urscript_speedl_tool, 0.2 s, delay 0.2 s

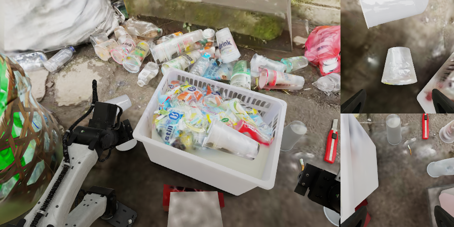R 350 530 109, 22 88 42, 89 -1 -46, 94. L -197 712 320, 1 90 44, 92 -19 36, 93. Camera 832, -1 87 50, 100 1 0

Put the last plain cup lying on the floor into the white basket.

speedl(in_tool([0.000, 0.000, 0.000, 0.00, 0.00, 0.00]), a=5) # right
rq_move(0) # right
speedl(in_tool([0.001, -0.001, -0.002, 0.00, -0.01, 0.01]), a=5) # left
rq_move(1) # left
